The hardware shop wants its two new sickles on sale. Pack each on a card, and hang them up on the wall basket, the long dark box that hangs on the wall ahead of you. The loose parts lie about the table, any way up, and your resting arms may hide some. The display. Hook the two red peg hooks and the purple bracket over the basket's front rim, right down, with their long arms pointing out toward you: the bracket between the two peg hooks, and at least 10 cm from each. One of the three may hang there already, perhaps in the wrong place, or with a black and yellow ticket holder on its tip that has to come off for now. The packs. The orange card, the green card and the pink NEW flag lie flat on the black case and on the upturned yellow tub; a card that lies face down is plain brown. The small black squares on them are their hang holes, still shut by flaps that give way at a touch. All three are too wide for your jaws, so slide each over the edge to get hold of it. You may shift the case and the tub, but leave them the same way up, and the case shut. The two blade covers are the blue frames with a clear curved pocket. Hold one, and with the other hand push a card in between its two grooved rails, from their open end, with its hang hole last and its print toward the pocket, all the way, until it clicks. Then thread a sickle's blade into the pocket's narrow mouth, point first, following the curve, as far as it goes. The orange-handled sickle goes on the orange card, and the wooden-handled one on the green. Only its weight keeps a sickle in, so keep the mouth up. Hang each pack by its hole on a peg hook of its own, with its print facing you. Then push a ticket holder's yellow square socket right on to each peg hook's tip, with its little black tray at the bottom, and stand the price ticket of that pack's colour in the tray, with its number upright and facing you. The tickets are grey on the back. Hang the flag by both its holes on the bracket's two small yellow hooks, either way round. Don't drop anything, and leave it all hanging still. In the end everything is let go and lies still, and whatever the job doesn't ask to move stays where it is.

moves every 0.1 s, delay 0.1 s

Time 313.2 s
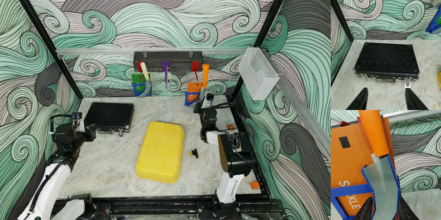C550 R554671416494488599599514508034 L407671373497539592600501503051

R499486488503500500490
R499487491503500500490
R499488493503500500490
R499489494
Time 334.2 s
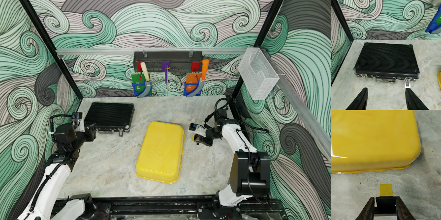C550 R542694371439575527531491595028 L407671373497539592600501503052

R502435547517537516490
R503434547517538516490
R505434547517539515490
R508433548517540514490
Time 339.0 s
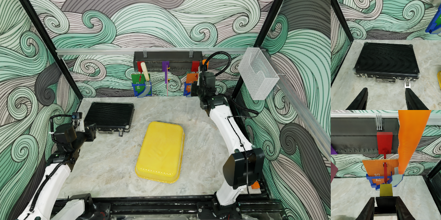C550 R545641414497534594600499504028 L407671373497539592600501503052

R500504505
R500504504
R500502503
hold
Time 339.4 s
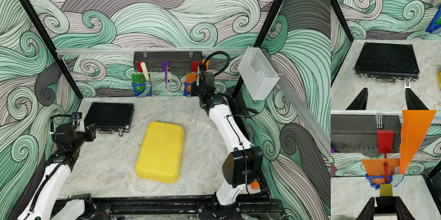C550 R545643415497536593600498504028 L407671373497539592600501503052

hold
hold
hold
hold
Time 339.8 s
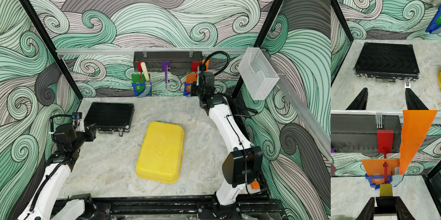C550 R545642415497535593600497504028 L407671373497539592600501503052

hold
R501501501
R502503502499501500490
R502505503
R502506503
R502507503498500500490
R501507502
R501507504
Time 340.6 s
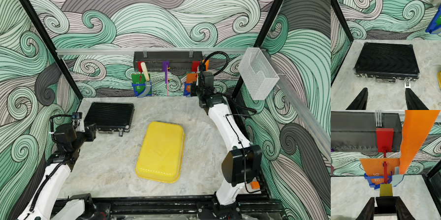C550 R545643416498536593600497504028 L407671373497539592600501503052

R500507505500500500490
R500507508
R500507510
R500500500
R500500500
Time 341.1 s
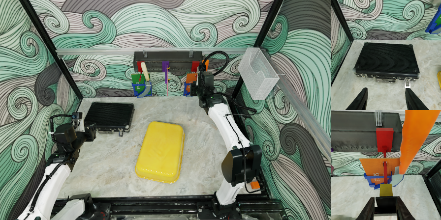C550 R545643416498537593600497504028 L407671373497539592600501503052

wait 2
R501503501
R502505501
R502506502
R501508502
R501507505
R501506508
R501505510
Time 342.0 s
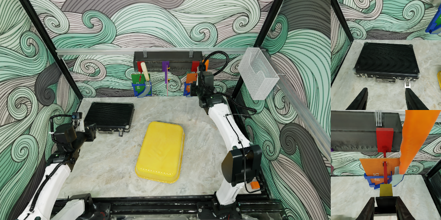C550 R545643416498537593600497504028 L407671373497539592600501503052

R501504513
R501504514
R500500500500500500490
hold
R500500499
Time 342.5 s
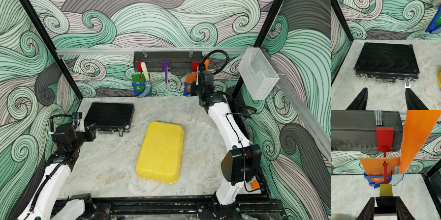C550 R545643416498538592600497504028 L407671373497539592600501503052

hold
R502500496
R503500493
R503500490502500501490
R502499490
R502493494504500501490
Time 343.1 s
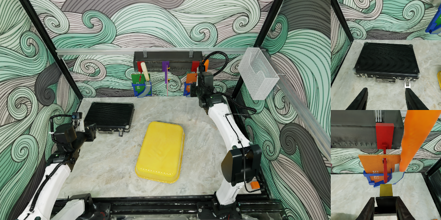C550 R545646415498540592600496504028 L407671373497539592600501503052

R502486499506500502490
R502485500506500502490
R501488499505500502490
R501490498504500501490
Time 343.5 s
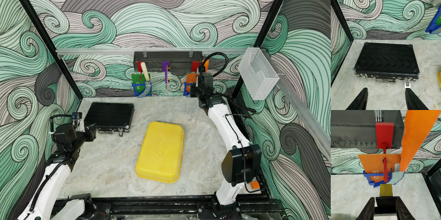C550 R545645416498538593600497504028 L407671373497539592600501503052

R501491497503500501490
R501492497
R501492497
R501492497
R501492497
R501492497
R501493497
R501493497
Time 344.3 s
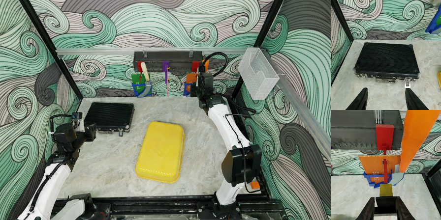C550 R545644415498537593600497504028 L407671373497539592600501503052

R501496498
hold
R501507501
R501508501
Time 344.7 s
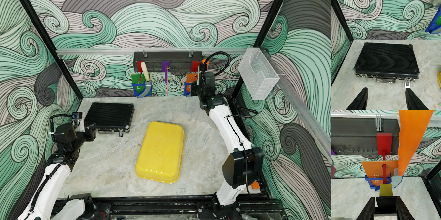C550 R545641415497534594600497504028 L407671373497539592600501503052

R500506501
R500506501
R499506501
R499506501
R499506501
R500506501
R500505501
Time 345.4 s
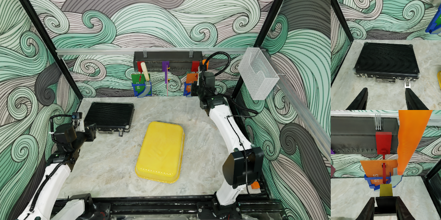C550 R546642415498534594600497503028 L407671373497539592600501503052

R500505501
R500504502
R500503502
R500502501
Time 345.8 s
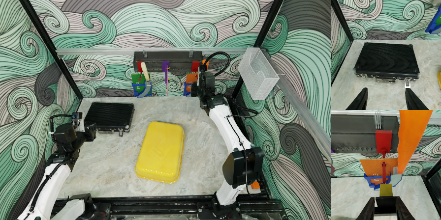C550 R546643415498535594600497503028 L407671373497539592600501503052

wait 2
R500498500
R500500501
R500502502500500501490
R500504503
R500506504
R499507504499500501490
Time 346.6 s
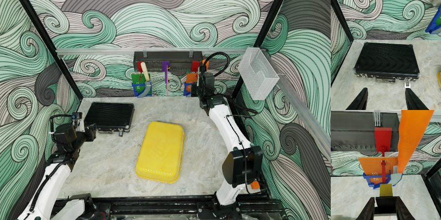C550 R546644415498536593600497503028 L407671373497539592600501503052

R498508504
R499506505
R499503506
R499501508
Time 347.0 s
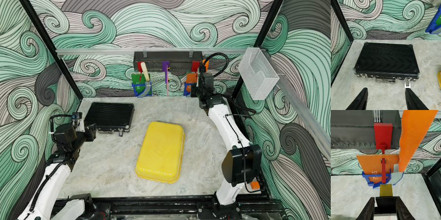C550 R546646416498538593600497503028 L407671373497539592600501503052

R498499509
R498495510503500501490
R498489511504500502490
R499486509505500502490
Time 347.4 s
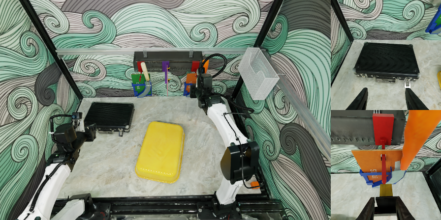C550 R546649418499540592600496503028 L407671373497539592600501503052

R499485510505500502490
R499487510504500501490
R498487509504500501490
R498489506504500501490
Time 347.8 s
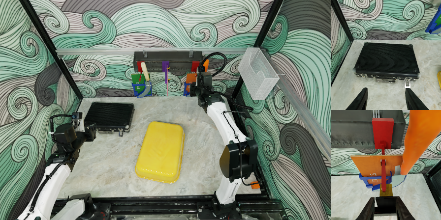C550 R546648420499539592600497503028 L407671373497539592600501503052

R499490503503500501490
R499490503503500501490
R499490503503500501490
R499490503503500501490
R499491502503500501490
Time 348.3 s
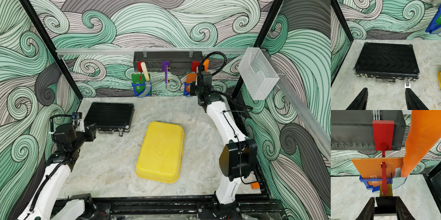C550 R546648421499538592600497503028 L407671373497539592600501503052

R499494502
R499496501
R500497501
hold
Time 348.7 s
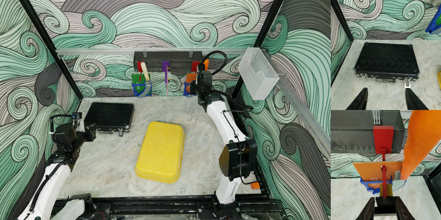C550 R546646421498537593600498503028 L407671373497539592600501503052

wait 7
R498500494
R497501488
R497502482
R498501475
R499493473
R498488475
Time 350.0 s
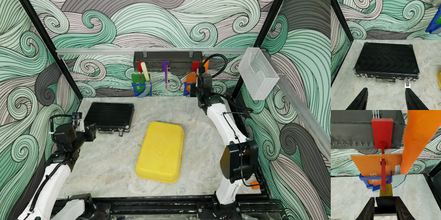C550 R546648418498537593600498503028 L407671373497539592600501503052

R498486481
R499487485
R500492490
R501490494
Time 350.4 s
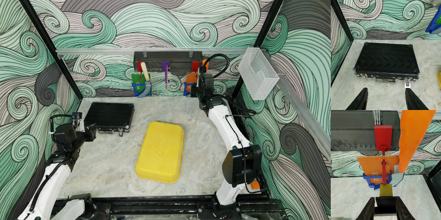C550 R546645416498535594600499503028 L407671373497539592600501503052

R502491497500500500490
R501494498
R499498498
R500499498
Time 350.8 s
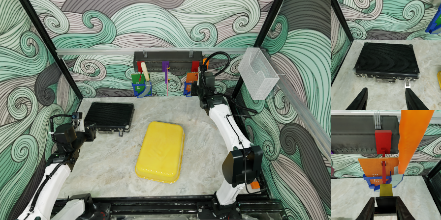C550 R546643416497534594600499503028 L407671373497539592600501503052

R500499497
R500499497
R500499497
R500499497
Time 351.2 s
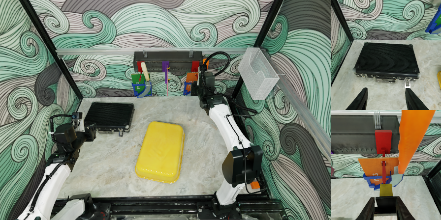C550 R546642416497534594600499503028 L407671373497539592600501503052

R500501497
R500503497
R500503497
R500503497
R500503498
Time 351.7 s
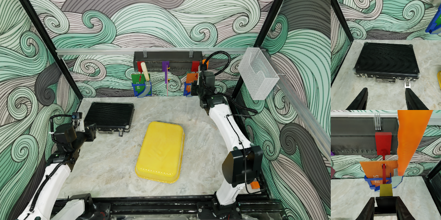C550 R546642416497534594600499503028 L407671373497539592600501503052

R500502498
R499501498
hold
hold
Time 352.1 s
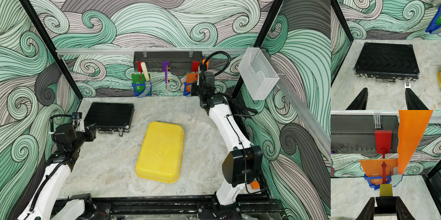C550 R546643415497535593600499503028 L407671373497539592600501503052

hold
R501501500
R500503501499500499490
R500505502
R499507502
R500508504498500499490
R500510504
R500510506
R500510508
R499510510
R498510512
R498509515
R499508516
R499509514
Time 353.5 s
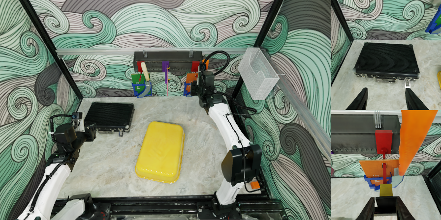C550 R545643417497535594600499504028 L407671373497539592600501503052

R500510514
R501509514
R501509512
R501509510
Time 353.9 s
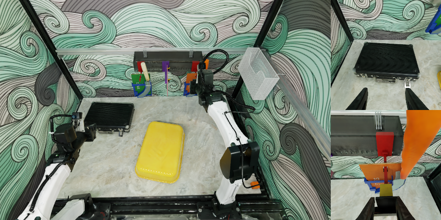C550 R545643420497535593600499503028 L407671373497539592600501503052

R501509508
R501509507
R501509507
R501509507
R501509506
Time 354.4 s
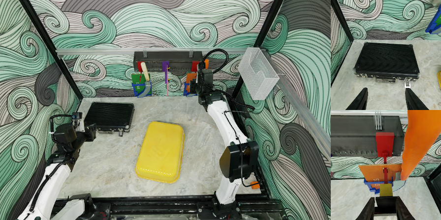C550 R545643420497536593600498504028 L407671373497539592600501503052

R501509506
R500500500500500500490
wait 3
R500500500500500500521
R500500500500500500521
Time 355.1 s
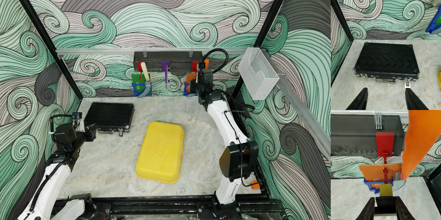C550 R545643420497536593600498504029 L407671373497539592600501503052

R500500500500500500518
hold
hold
hold
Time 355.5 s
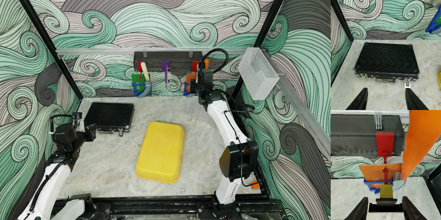C550 R545643420497536593600498504047 L407671373497539592600501503052

R499493483
R498487466
R509500449492500497500
R523510438486501495500
R533527436480501492500
R539547437474500490500
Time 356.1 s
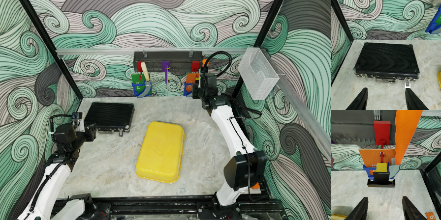C550 R548643408499543590600496504047 L407671373497539592600501503052

R540561438470499489500
R538565438468498490500
R536562436469497490500
R535557435470497490500
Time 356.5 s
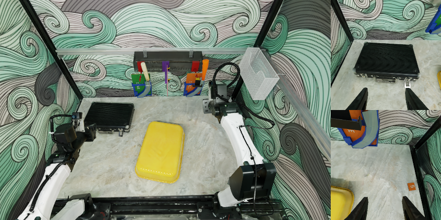C550 R565662390508569572599485504047 L407671373497539592600501503052

R535555434470497490495
R535553434470497490495
R536554434470497490500
R536554433470497490500
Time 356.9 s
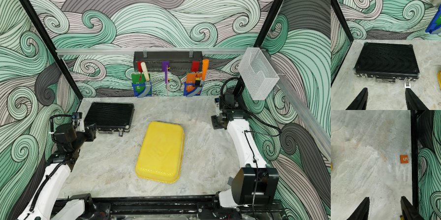C550 R577679373514586548597478510043 L407671373497539592600501503052

R537552433470497489500
R538550434470497488500
R539549435470497488500
R540549435469496488500
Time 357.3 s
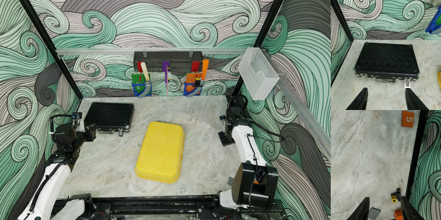C550 R589696356522595522595474518043 L407671373497539592600501503052

R540550436469496488495
R541551438468496488495
R528534456477496491500
R516515475487496493500
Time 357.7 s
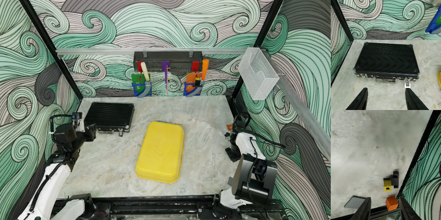C550 R601712339531595494592472526038 L407671373497539592600501503052

R506501489494496495500
R502499491496498497500
R499500489496499498500
R498500488495499499500
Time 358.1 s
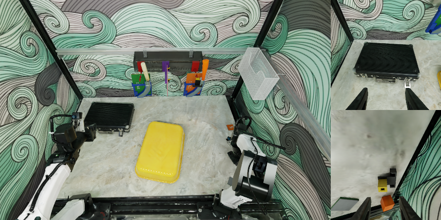C550 R603712339534594493591469528038 L407671373497539592600501503052

R498500489496499499500
R498499492497499500500
R498498495
R498498497
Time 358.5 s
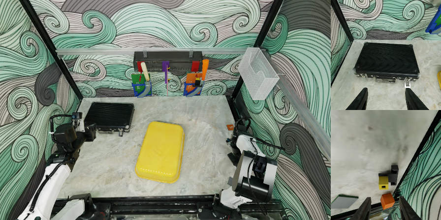C550 R603713337535593491590469530038 L407671373497539592600501503052

R498499499
hold
hold
hold
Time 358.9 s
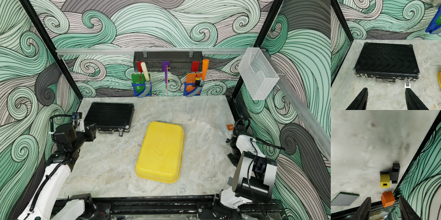C550 R603712336535593490590470531038 L407671373497539592600501503052

hold
R504508499
R506514498502499500500
R507516498
R508515501
R509512505504499500500
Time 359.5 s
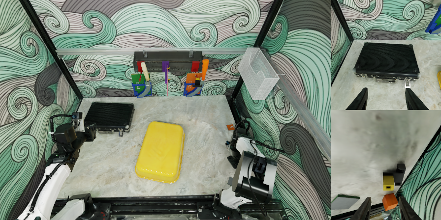C550 R603716334535593489590470532038 L407671373497539592600501503052

R508513505504499500500
R506513503
R505513503
R505513503
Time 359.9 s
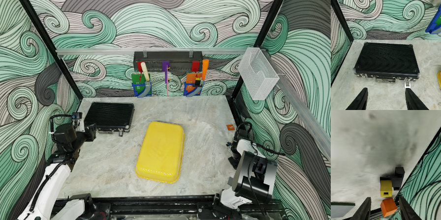C550 R605718334536593492589468532038 L407671373497539592600501503052

R505514502
R504514502
R503512502
R502509502
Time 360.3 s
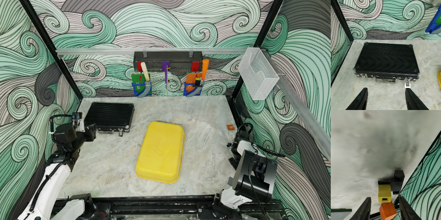C550 R606720334536593493589468532038 L407671373497539592600501503052

R501508502
R501508501
R500508501
R500508501
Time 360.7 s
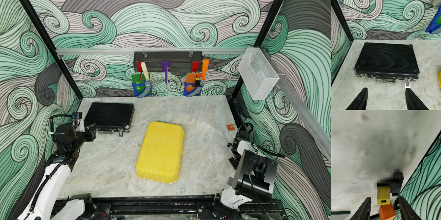C550 R607720335536593493589467532038 L407671373497539592600501503052

R499506501
R499504501
hold
hold
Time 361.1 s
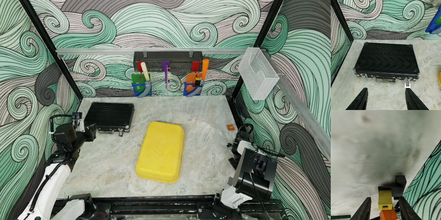C550 R607722335535593493590469532038 L407671373497539592600501503052

hold
hold
hold
R500500499499500500462 L519498501506511501500
R500500499499500500461 L538495501511522502500
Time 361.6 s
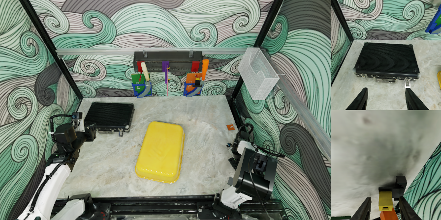C550 R607722335535594493590469532018 L408671374497539592600501503052

R500500499499500500482 L555494501516531502500
R500499499500500500482 L562488501520536503500
R500499500500500500482 L564483501523538503500
L564480501524538503500
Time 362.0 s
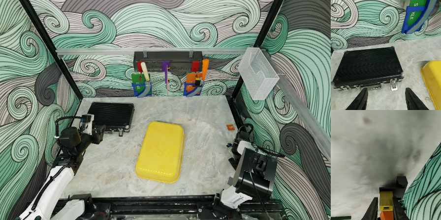C550 R607722335535594493590469532018 L424671373525526593596504473052

R500484499 L565482500524539503500
R500469499 L565482498524539503500
R488458513505499505490 L564482496525539502500
R477453530511497510490 L564481493526539502500
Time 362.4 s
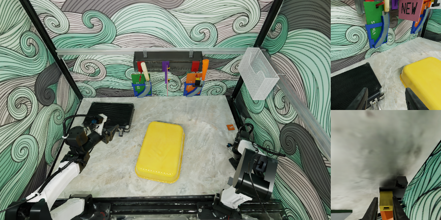C550 R606719335534594492590471532018 L441669373554513583583511445052

R459460542516496518490 L563480492526539502500
R443468546518496525490 L562477491528539502500
R433470543518496529490 L560471492529538501500
R429466542518497531490 L559471491529538500500
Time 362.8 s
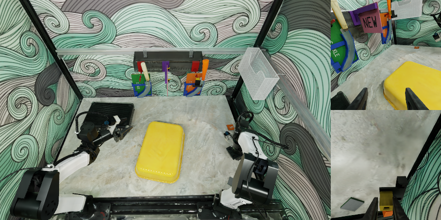C550 R594707349516598509592482534018 L462669371584500555553525419052

R426461538517497532490 L558476489528538500500
R424457535515497533490 L557481489527538501500
R422453528513496534490 L555485488525538501500
R421450523512495535490 L554488488524537502500
